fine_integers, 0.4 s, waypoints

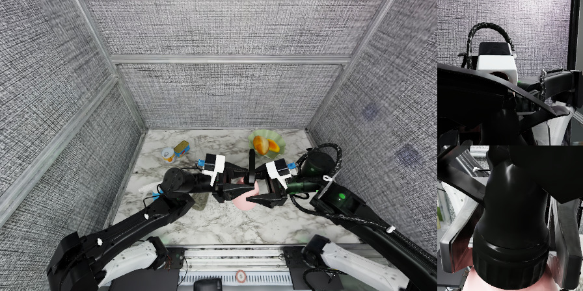R 141 -23 369, -4 100 -9, 100 4 1, 65. L 140 -17 416, -10 -94 32, -99 10 0, 40. Camera -55 65 796, 64 0 -77, -1 -100 0
14085,-2279,36900,-12335,-13010,-11439,6458,14043,-1728,41580,9052,-10080,12605,4015

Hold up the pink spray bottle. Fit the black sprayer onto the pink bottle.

14273,-2263,36420,-12525,-12987,-11355,2410,14264,-1406,42360,9237,-10126,12721,0
